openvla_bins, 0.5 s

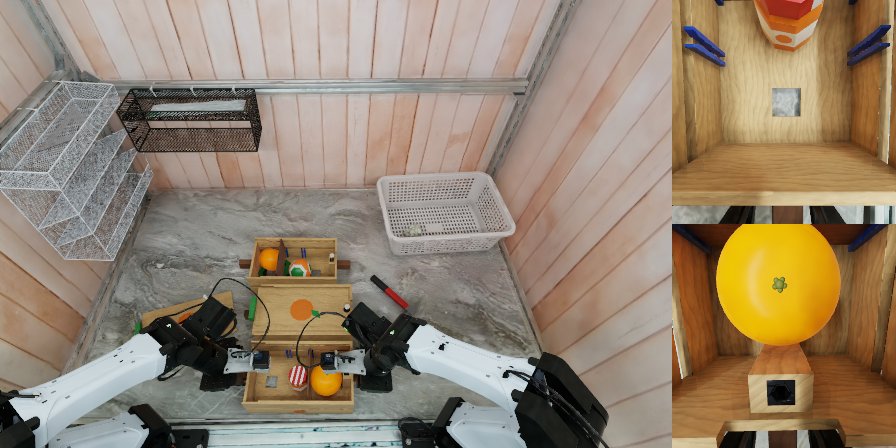R 61 342 800, -25 62 75, 1 -77 64, 35. L -212 338 802, 37 59 71, -1 77 -64, 35. Camera 882, 0 -63 -77

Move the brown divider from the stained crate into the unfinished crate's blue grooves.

141 91 88 135 136 136 99 122 69 95 126 79 87 66
